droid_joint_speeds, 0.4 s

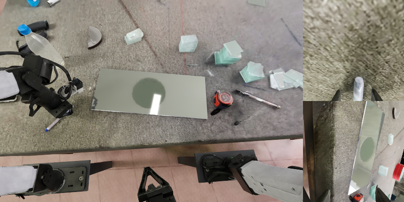R joints 114 95 77 -82 46 19, 1 -11 188, 69 19 -70, 69 9 72, 56. L joints 1 94 46 -43 0 43, 247 304 14, 0 0 -100, -67 -74 0, 37. Camera 57 -6 571, 35 -5 -93, -6 -100 3

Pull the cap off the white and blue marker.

[0.00, -0.01, 0.00, 0.00, 0.00, 0.00, 0.39, 0.00, -0.04, 0.04, -0.04, 0.00, 0.01, 1.00]
